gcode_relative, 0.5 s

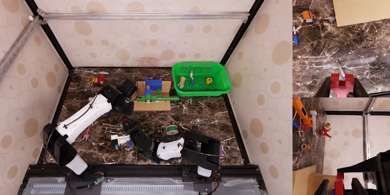R 234 94 173, 82 57 -4, 3 2 100, 33. L 281 91 181, 22 -9 -97, -16 -99 5, 31. Camera -89 -15 912, 53 0 -85, 0 -100 0

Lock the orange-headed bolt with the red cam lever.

T1 G91 G1 X0.1 Y-0.1 Z-0.2 A0.0 B0.0 C0.0 S34.0
T2 G91 G1 X0.2 Y-0.3 Z-0.4 A0.0 B0.0 C0.0 S0.0
